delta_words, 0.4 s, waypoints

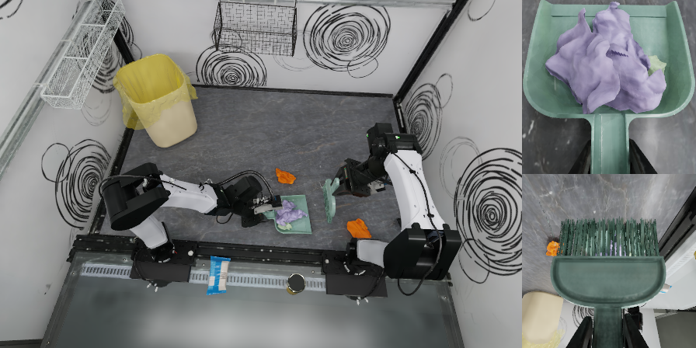R 227 746 361, -50 87 0, 3 2 -100, 23. L 19 913 336, 60 80 4, 8 -1 -100, 26. Camera 945, 1 88 48, 100 -1 0

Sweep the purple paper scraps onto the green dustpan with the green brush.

R left 1 up 7 near 3 ccw 3 tipleft 1 close 23 L right 5 up 46 away 1 tipaway 1 tipright 7 close 26
